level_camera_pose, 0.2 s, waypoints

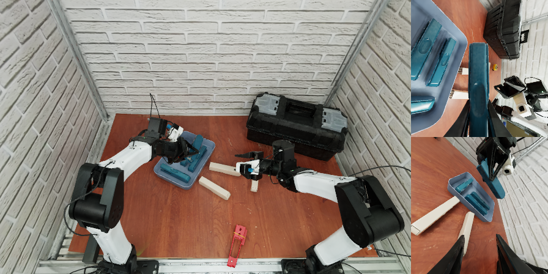R 135 733 486, -83 39 40, 3 -68 73, 51. L -40 716 519, 77 57 27, 60 -80 -2, 24. Camera 877, 1 77 64, 100 -1 0
R534683371417539540503432573051 L490679380577557527560420498024

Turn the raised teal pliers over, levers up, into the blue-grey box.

R540695370429564530508465593052 L479687389554577533584452474000
